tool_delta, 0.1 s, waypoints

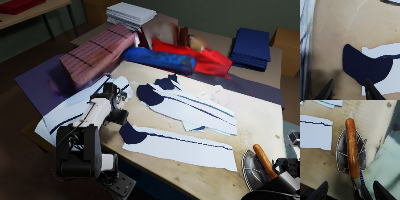R 469 590 241, 4 90 43, 100 0 -8, 73. L -144 675 519, 14 92 36, 94 -1 -34, 50. Camera 775, 0 72 70, 100 0 0

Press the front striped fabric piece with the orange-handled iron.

R493505513505502493493 L498493515500505503494
